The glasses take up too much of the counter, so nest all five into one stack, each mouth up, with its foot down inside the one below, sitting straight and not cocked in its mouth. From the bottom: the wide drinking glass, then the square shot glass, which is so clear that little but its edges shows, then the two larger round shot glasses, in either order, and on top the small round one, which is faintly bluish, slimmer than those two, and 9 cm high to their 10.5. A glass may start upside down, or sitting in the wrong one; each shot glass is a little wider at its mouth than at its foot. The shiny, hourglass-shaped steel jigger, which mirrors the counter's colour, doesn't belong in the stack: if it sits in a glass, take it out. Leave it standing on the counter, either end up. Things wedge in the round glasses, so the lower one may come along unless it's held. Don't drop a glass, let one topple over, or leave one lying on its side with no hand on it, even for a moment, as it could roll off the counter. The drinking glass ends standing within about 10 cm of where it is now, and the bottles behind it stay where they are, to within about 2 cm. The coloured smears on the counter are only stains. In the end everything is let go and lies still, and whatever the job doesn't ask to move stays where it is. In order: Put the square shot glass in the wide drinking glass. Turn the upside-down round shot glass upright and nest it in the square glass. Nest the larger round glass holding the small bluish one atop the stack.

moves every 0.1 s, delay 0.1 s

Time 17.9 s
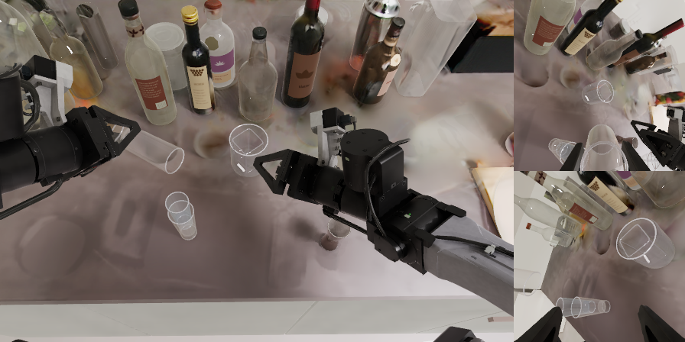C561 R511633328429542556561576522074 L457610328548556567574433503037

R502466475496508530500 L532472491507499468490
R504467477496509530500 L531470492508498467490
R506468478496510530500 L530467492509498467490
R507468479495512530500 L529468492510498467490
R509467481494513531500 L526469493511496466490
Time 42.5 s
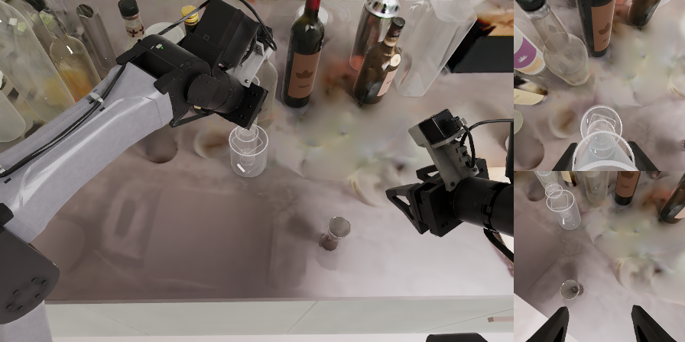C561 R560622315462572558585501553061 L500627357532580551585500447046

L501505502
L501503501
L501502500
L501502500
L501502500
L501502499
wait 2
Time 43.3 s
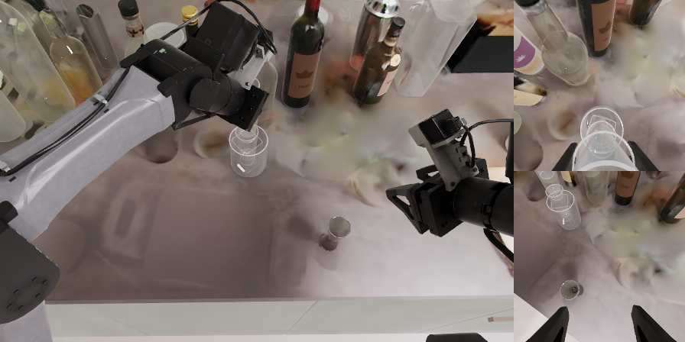C561 R560622315462572558585501553061 L500628358532579552585500447046

hold
L500503499498500500490
L500504500
L500505500
L500505500
L500505500
L499505499
L499505499498500501529
L499505499498500501529
L499505499498500501525
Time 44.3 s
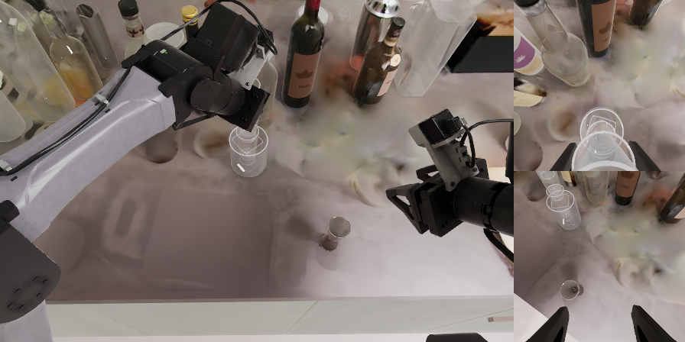C561 R560622315462572558585501553061 L500629358532579552585500447061

L499502499
L499499498
L499499498
L499499498
L499499498
L495494494498500502500
L492490489496500503500
L489476484497500502500
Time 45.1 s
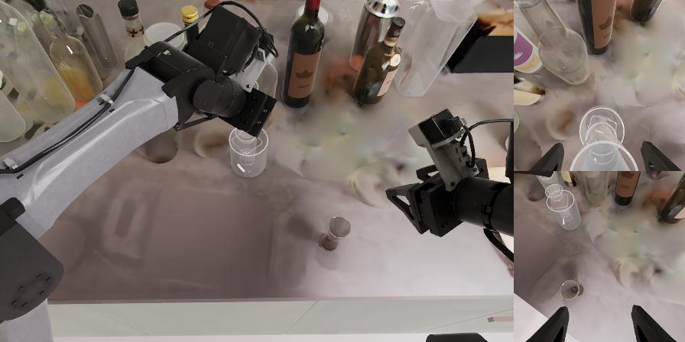C561 R560622315462572558585501553061 L500630358531581550585500447074

L488464481
L482462473500500500500
L477459465502500499500
L477462465503500498500
L477469464503500498500
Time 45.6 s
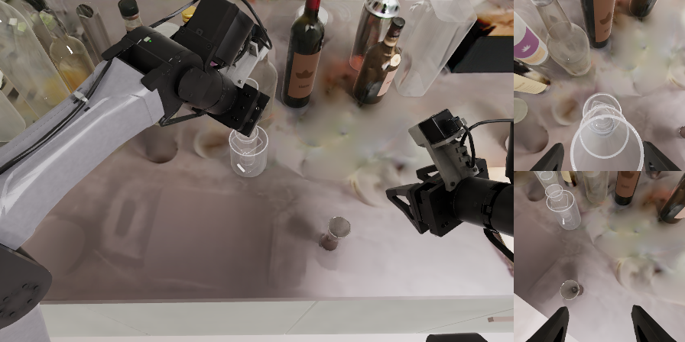C561 R560622315462572558585501553061 L496622352530582549585500448074

L479480468
L481489470
L485490477
L488488479
L489488480
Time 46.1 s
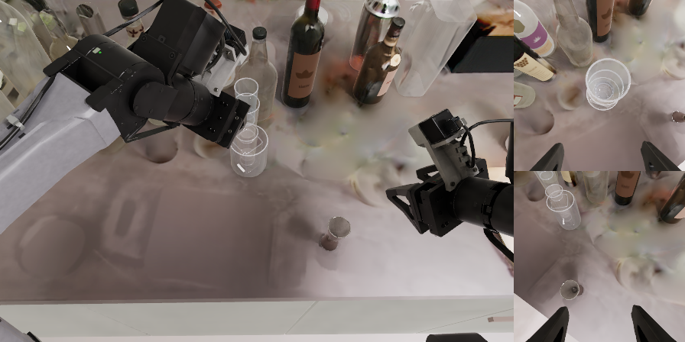C561 R560622315462572558585501553061 L490617343531581550586499448074

L489489480
L489489480
L490490481
L492491483
L492491483
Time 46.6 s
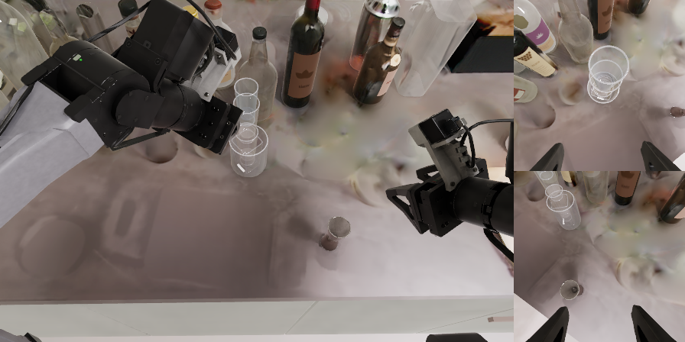C561 R560622315462572558585501553061 L487616340531581550586499449074

L492491483
L492491483
L493491485
L495492486
L495493487
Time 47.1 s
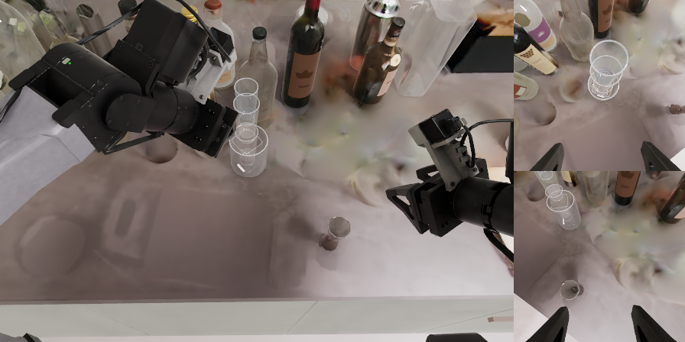C561 R560622315462572558585501553061 L486615338531580551586499449074

L496494488
L495493488
L496493490
L497495494
L499500498
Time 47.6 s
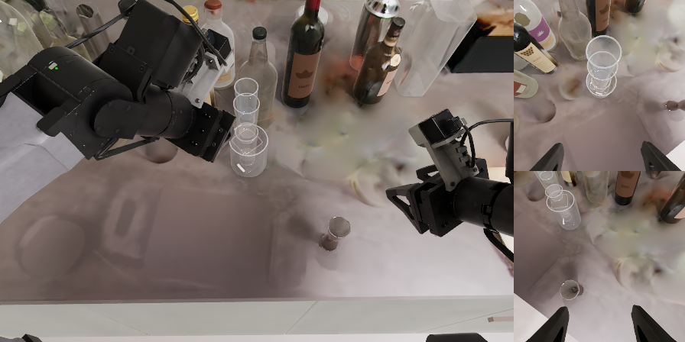C561 R560622315462572558585501553061 L485613335532580551585499448074

L499503500
L499503501
L500502502
hold
hold
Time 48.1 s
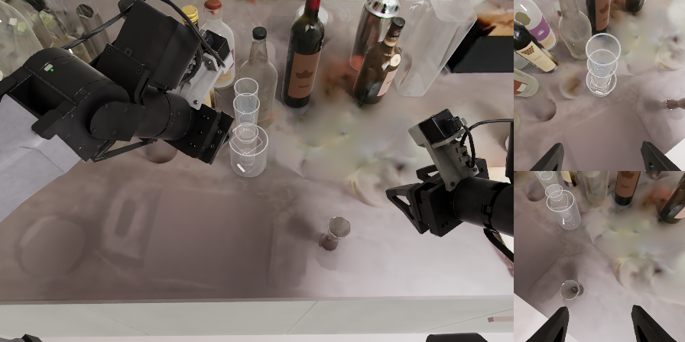C561 R560622315462572558585501553061 L485613335532580551585499448074

hold
hold
hold
hold
hold
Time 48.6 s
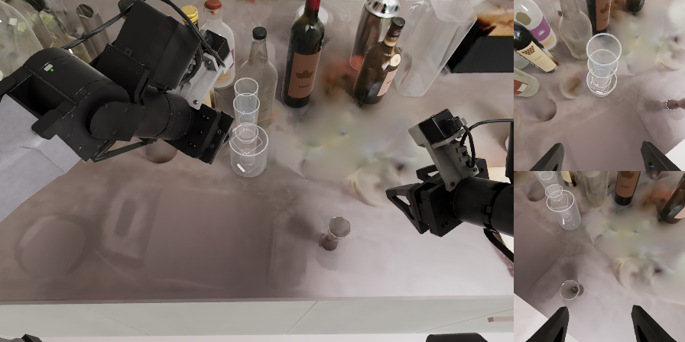C561 R560622315462572558585501553061 L485613335531580551585500448074

hold
hold
hold
hold
hold
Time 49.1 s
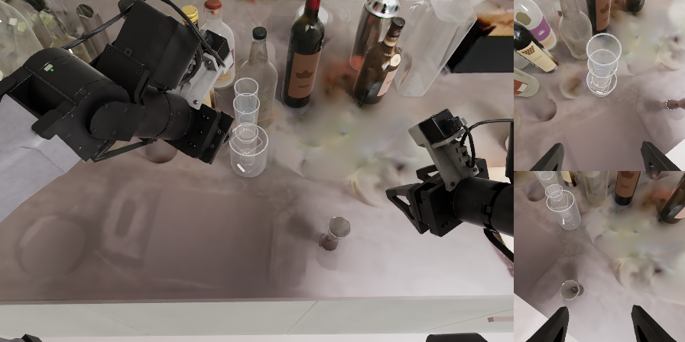C561 R560622315462572558585501553061 L485613335531580551585500448074

done
